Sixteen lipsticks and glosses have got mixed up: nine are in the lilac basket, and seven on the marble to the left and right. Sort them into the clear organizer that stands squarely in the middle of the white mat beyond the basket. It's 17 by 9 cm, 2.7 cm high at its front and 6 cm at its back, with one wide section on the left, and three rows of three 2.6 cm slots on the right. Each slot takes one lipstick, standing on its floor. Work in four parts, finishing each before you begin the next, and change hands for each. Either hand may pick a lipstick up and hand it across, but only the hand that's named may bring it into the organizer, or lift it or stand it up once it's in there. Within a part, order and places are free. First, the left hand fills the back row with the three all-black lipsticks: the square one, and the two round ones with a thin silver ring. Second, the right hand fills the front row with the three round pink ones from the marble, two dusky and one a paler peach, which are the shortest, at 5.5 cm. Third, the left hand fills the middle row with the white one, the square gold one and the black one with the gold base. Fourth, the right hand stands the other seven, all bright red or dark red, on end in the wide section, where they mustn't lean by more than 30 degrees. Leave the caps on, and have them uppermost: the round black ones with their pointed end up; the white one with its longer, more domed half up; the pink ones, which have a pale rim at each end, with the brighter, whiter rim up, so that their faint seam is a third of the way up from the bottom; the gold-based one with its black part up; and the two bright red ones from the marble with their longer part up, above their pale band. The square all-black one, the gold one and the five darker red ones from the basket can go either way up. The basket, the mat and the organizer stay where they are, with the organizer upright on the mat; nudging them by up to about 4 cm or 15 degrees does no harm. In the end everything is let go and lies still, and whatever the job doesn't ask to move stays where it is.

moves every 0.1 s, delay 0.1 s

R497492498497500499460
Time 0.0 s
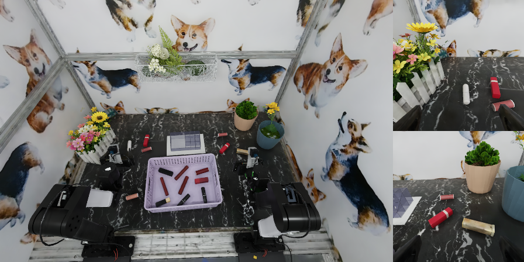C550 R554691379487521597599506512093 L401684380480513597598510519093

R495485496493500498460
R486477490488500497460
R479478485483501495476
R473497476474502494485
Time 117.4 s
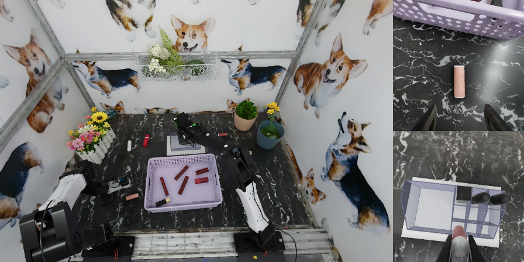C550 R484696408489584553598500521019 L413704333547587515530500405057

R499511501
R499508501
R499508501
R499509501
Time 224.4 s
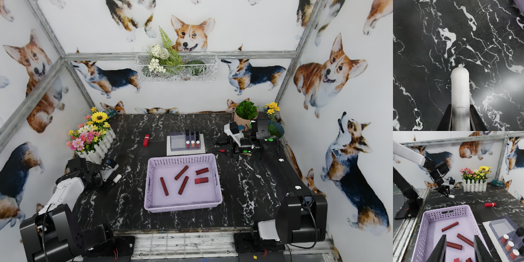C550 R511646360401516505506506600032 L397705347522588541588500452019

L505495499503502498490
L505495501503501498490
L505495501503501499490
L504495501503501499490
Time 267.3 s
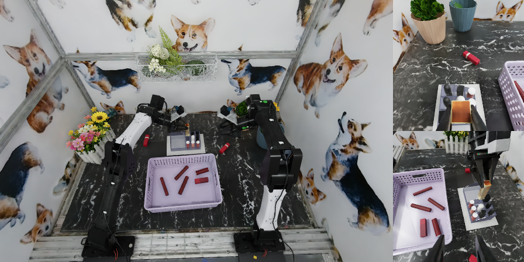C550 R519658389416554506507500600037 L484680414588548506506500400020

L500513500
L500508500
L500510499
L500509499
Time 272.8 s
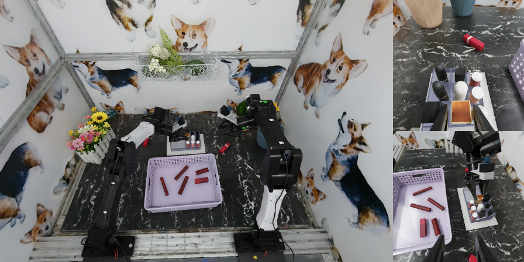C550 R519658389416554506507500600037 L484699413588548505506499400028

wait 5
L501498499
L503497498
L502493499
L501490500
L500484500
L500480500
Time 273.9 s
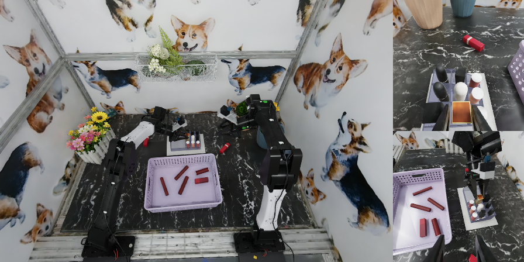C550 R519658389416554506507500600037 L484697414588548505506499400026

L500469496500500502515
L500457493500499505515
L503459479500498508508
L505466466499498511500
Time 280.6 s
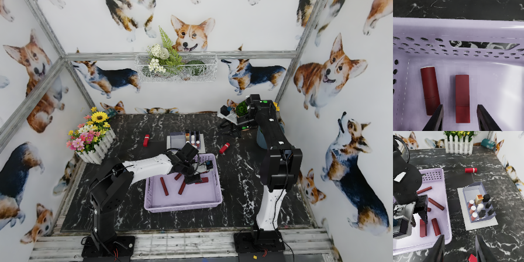C550 R519658389416554506507500600037 L501708356552585509515502401040

L498526496498499503500
L497524496498499503500
L497523496497499503500
L496523497497498503500
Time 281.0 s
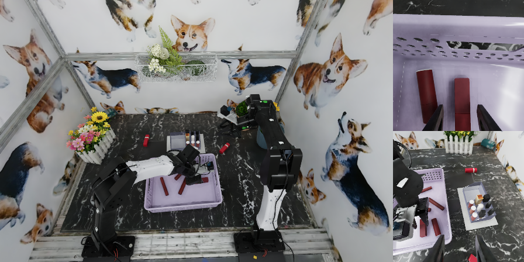C550 R519658389416554506507500600037 L502711356552585509514502401040

L495522497497498504500
L495521497498499503500
L495519497498499503500
L495519496498499503500
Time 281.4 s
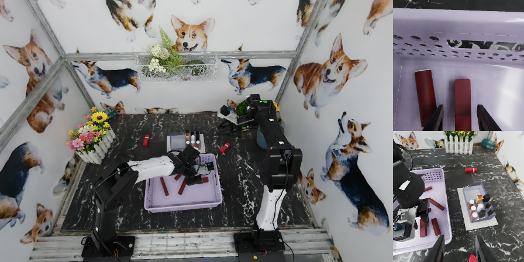C550 R519658389416554506507500600037 L502712357552585509515502401040

L494519496498499504500
L494519496497499504500
L494517496498499504500
L496511498
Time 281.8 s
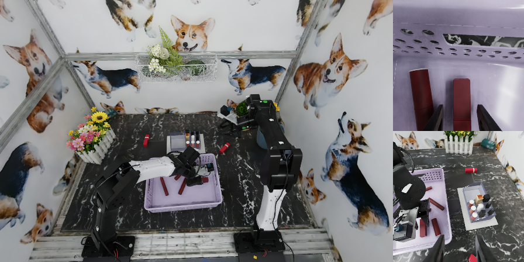C550 R519658389416554506507500600037 L502715356551586508515501401040

L498503500
hold
hold
hold
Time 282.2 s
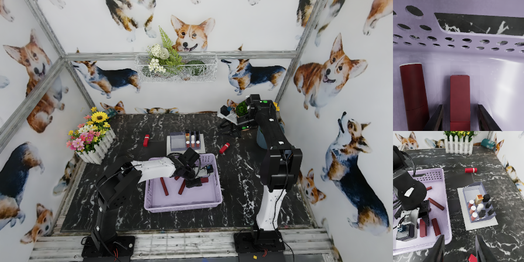C550 R519658389416554506507500600037 L501717355549587508516500401040

hold
L501499500500500499470
L501499500500500499470
L501499500500500499485
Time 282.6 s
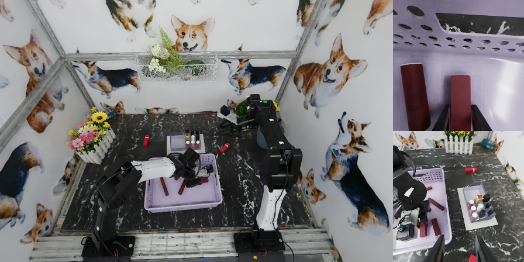C550 R519658389416554506507500600037 L501717355549587508516501401026

L500499500500500500492
L500499500500500500492
L500499500499500500492
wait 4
R497501500498502500505 L499496501
R493503501496503501505 L497492502
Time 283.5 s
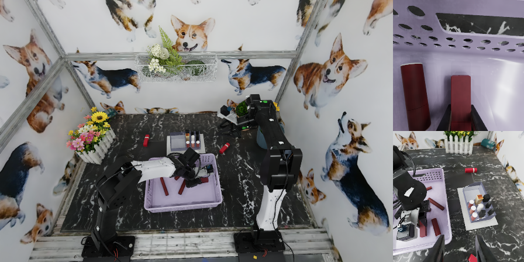C550 R519658389416554506507500600038 L501717355549587508516500401020

R489505502494506502500 L495484501
R485506502493508503500 L494476499
R482504502492510504500 L492462502505499493490
R481497504494512505500 L491448506509496487490
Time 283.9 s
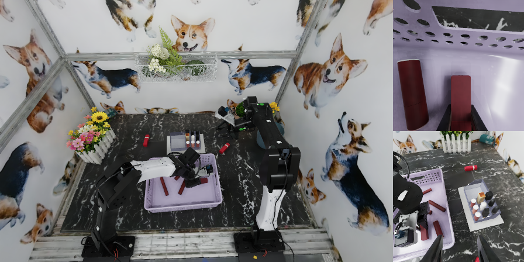C550 R516662390416554506513509599042 L499716355547588507516499401020

R486491504498510505500 L494452506509497487490
R486490505498510505500 L495453512511495485490
R485492507497511505500 L495457516512494483490
R487493505498509504500 L493467513509495486490
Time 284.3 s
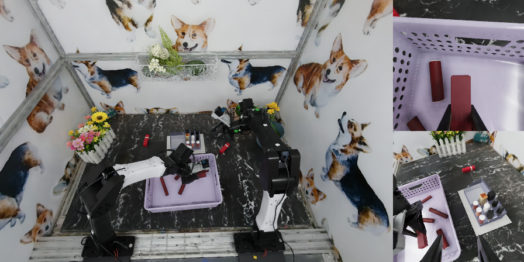C550 R512664390415552510522518596042 L497703356556582516520505402020

R485494505497509505500 L493460519512495484490
R485494507497511505500 L495453524514494481490
R488493505498509504500 L494461519512495484490
R487493506498510504500 L493457523513495483490
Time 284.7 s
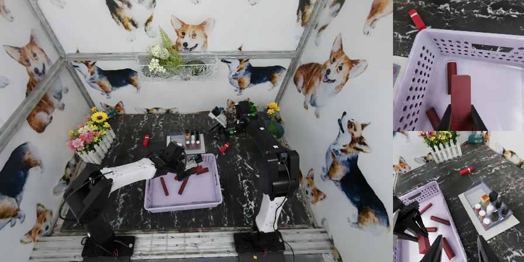C550 R508666391414549513529526592042 L494697360562574525526510404020

R486492508498511504500 L493455526515495481490
R489492506499509503500 L493463521513496484490
R487492506499510504500 L491459524514495483490
R486492507499511504500 L492455527516495481490
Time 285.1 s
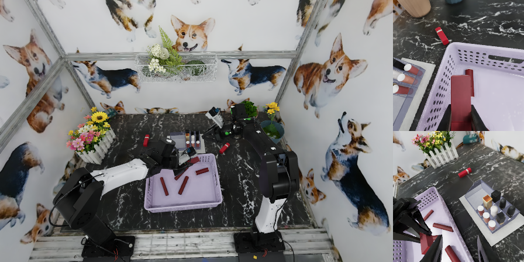C550 R504668392414548517536534587042 L490688367570562536535515408019

R489492506500510504500 L492460523514496483490
R487491507500510504500 L490458527515496482490
R486490509499512505500 L489456529517496481490
R489490507500510504500 L491461524515496483490
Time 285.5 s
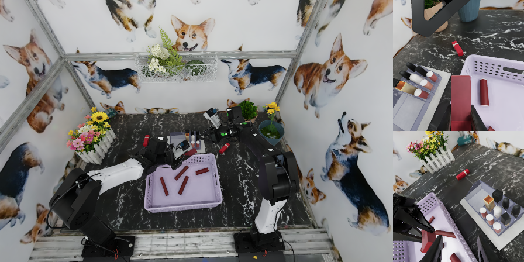C550 R500670393414547521543542580042 L486682375575549546542518411019

R487490507500510505500 L488463528516495483490
R486489509499511505500 L487464531517495481490
R489489508501510504500 L488471526514496484490
R487489507500510505500 L485482530513496485490
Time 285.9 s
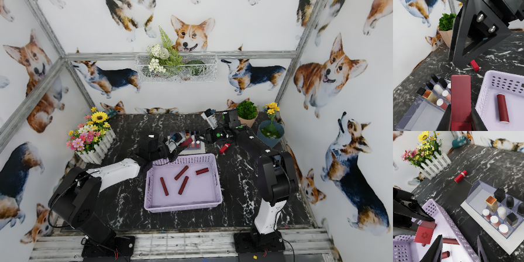C550 R496672393415546525548549573042 L482674384577531555551522417019

R488490508500511505500 L486488530513497486490
R490490507500510505500 L486490527512497488490
R490488507501510504500 L488498521510498491490
R492488508502509504500 L493498513509500493490
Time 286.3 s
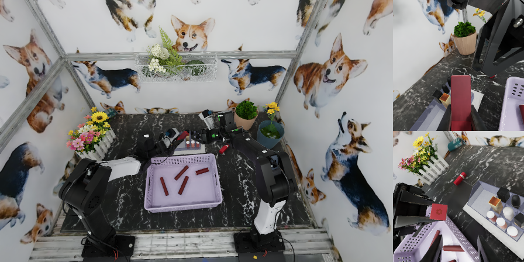C550 R492673394416546528552555566042 L477675393577520561557521421019

R493488507503508504500 L495502510508501495490
R494489506503507503500 L494505509506501497490
R496488506504505503500 L494501506506500498490
R497488505504505502500 L496498504506500498490
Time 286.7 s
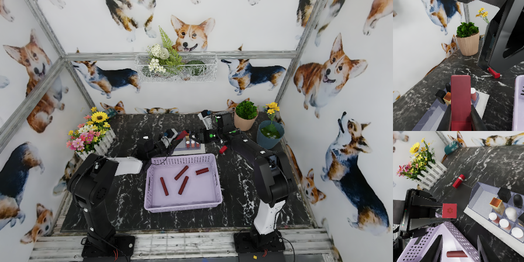C550 R490674395417545532555558560042 L476680396578517561557521421019

R497489505505504502500 L497497502506500498490
R497490504505504502500 L497500502505500498490
R496490504505503502500 L496503502504500498490
R496491503505503502500 L496504501504499498490
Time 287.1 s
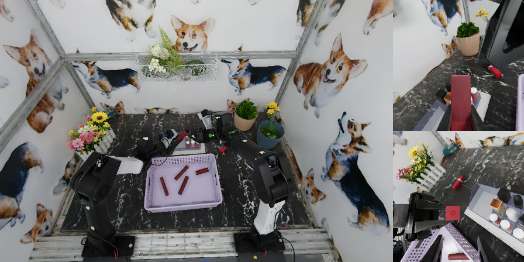C550 R489673395417545533556559558042 L476681397578515560557522421019

R496490504505503502500 L495504501504499499490
R497490504505503502500 L495501501504499499490
R498490504505502502500 L496498501504499499490
R499491503505502501500 L496497501504499499490
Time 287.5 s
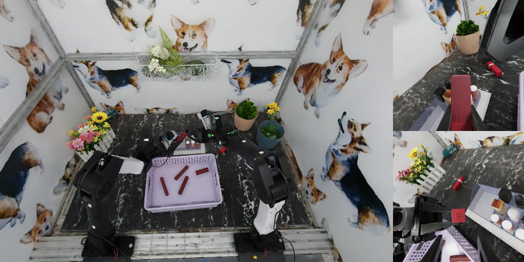C550 R489673395417545534556560557042 L476683397578514560557522421019

R499491503506502501500 L496497500504499499490
R499491503506502501500 L495497500503499499490
R499491502505501501500 L495497500503499499490
R499490502504501501500 L496498500
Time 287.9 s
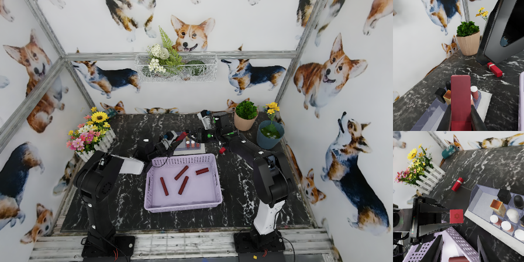C550 R488674396418545536557560557042 L476683397578513561557523421019

R500490501504500501500 L498498501
R500492500
R500497499
hold
